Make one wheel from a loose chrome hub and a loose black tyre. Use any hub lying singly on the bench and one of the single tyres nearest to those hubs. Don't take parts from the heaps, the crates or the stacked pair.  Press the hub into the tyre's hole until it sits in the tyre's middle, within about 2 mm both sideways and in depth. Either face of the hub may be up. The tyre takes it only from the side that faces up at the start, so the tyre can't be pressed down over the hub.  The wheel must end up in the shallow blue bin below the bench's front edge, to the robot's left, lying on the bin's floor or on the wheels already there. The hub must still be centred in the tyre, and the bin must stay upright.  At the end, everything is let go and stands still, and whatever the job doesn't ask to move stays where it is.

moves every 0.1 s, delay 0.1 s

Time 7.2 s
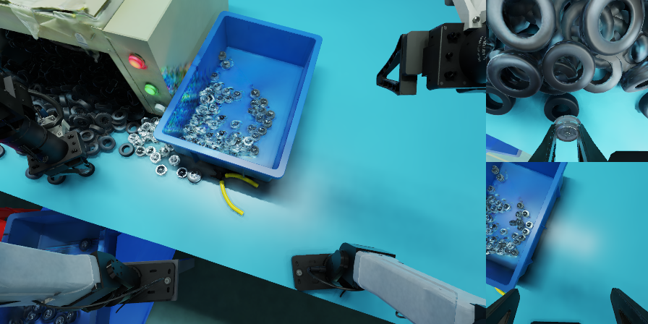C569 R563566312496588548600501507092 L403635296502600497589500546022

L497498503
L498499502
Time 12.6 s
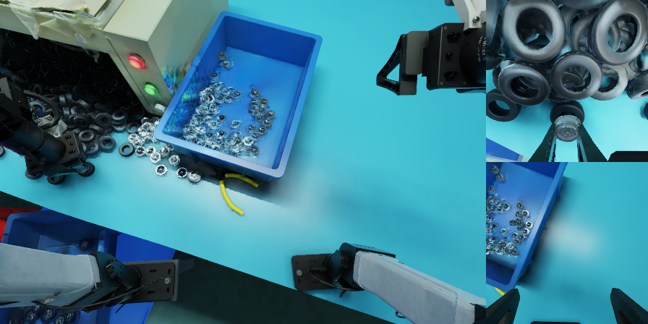C569 R563566312496588548600501507092 L402636297500600500589500546022

L500506498498500498500
L501506498
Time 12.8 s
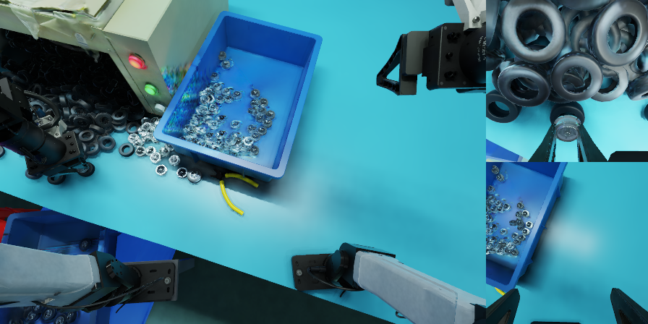C569 R563566312496588548600501507092 L402636297500600500589500546022

L500507499
L500507499
L501507499
L501507498
L500506499
L501506499
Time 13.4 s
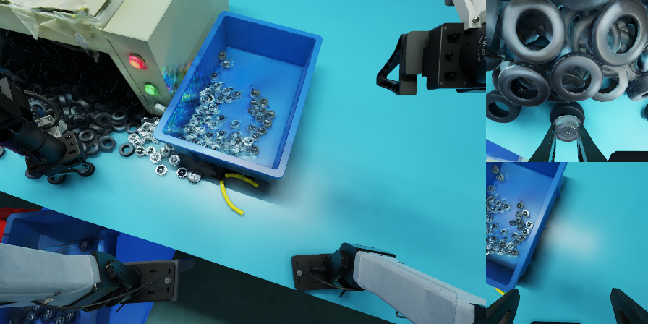C569 R563566312496588548600501507092 L402636297500600500589500546022

L500505499
L500502500
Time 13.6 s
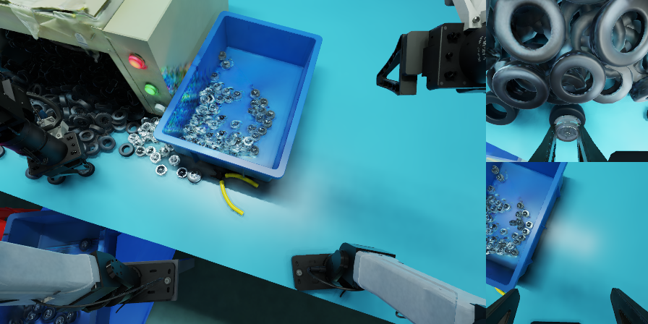C569 R563566312496588548600501507092 L402637296501600498589500546022

hold
hold
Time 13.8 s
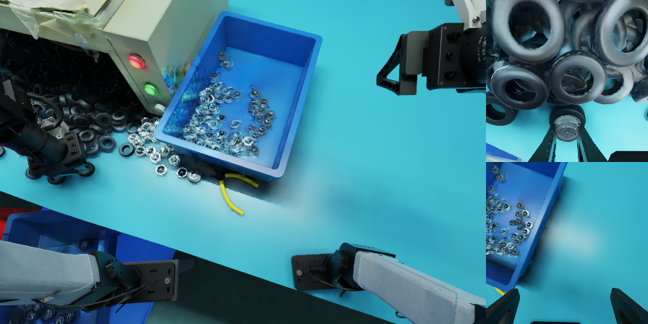C569 R563566312496588548600501507092 L402637296501600498589500546022

L500501500500500500514
L500500500500500500513
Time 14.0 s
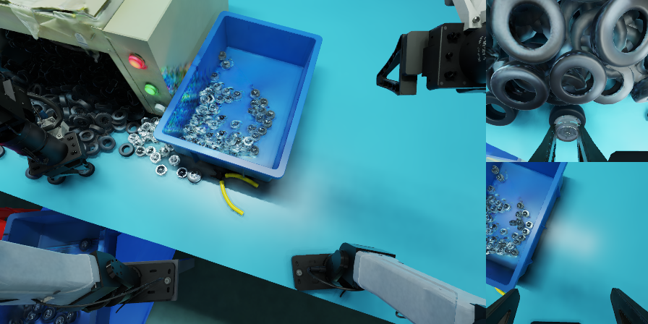C569 R563566312496588548600501507092 L402637296501600498589500546027

L500499500500500500508
L499496501
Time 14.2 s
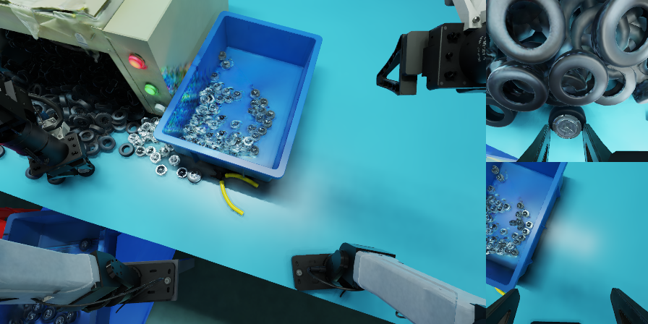C569 R563566312496588548600501507092 L402638296501600498589500546034

L499494501
L499492501
L499491503
L499490503
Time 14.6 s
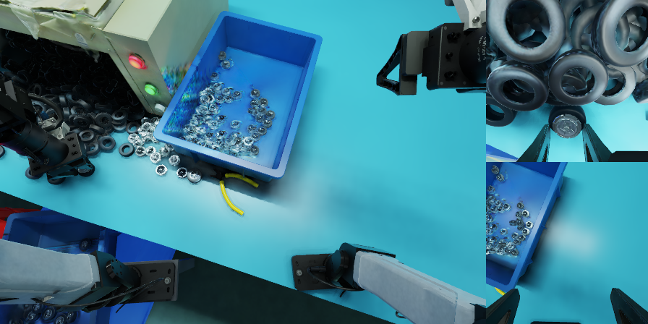C569 R563566312496588548600501507092 L402637296501600497589500546034

L498490503
L498491503
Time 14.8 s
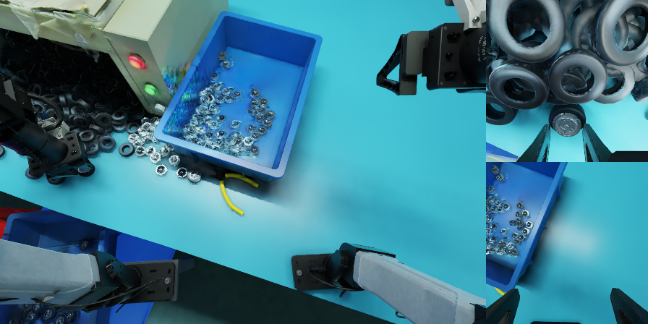C569 R563566312496588548600501507092 L402637296502600497589500546034

L498492503
L498492503
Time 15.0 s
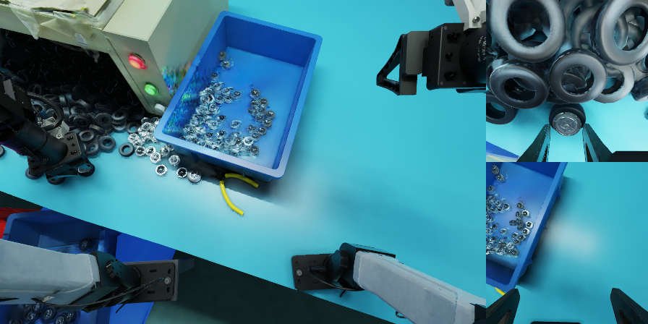C569 R563566312496588548600501507092 L402637296502600497589500546034

L498492503
L498493503
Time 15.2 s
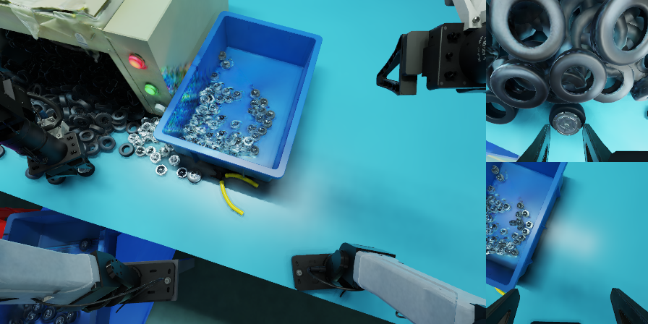C569 R563566312496588548600501507092 L402637296502600497589500546034

L499494502
L499495501
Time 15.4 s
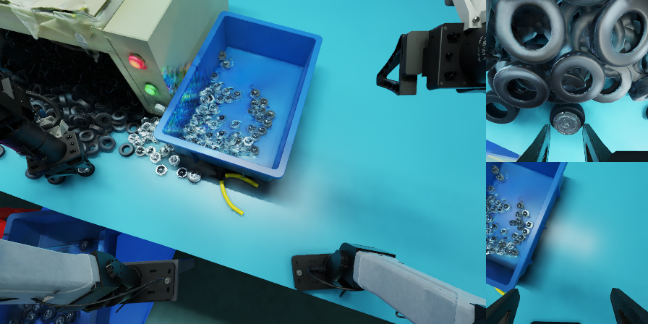C569 R563566312496588548600501507092 L402636296501600497589500546034

L499495501
L499496501
